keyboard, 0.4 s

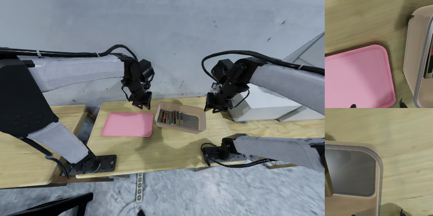R 238 403 281, -8 99 7, 98 9 -17, 37. L -89 423 313, 17 99 -3, 96 -17 -21, 37. Camera 531, 0 81 59, 100 0 0

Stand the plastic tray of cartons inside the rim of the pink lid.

R> a1 f5 s3 x1 L> d30 r2 w8 i1 e1 j3
